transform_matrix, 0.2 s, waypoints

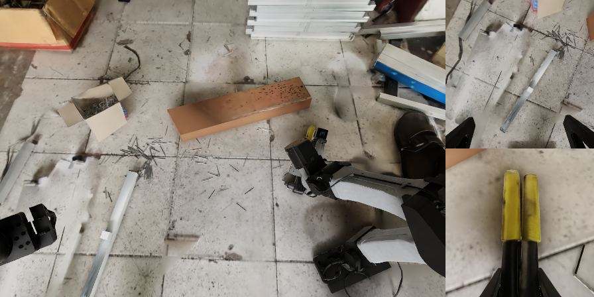R 294 -320 23, 49 -41 -77, -64 -77 1, 37. L 273 353 311, 48 2 -88, 3 -100 -1, 95. Camera 70 47 814, 41 -15 -90, -35 -94 0
right matrix: 0.596 -0.639 0.487 0.294 -0.488 -0.769 -0.413 -0.320 0.638 0.008 -0.770 0.023; gripper: 0.037
left matrix: 0.876 0.032 0.481 0.273 0.024 -0.999 0.022 0.353 0.481 -0.008 -0.876 0.311; gripper: 0.095

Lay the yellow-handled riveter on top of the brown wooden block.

right matrix: 0.598 -0.637 0.487 0.296 -0.488 -0.771 -0.408 -0.319 0.635 0.006 -0.772 0.044; gripper: 0.000
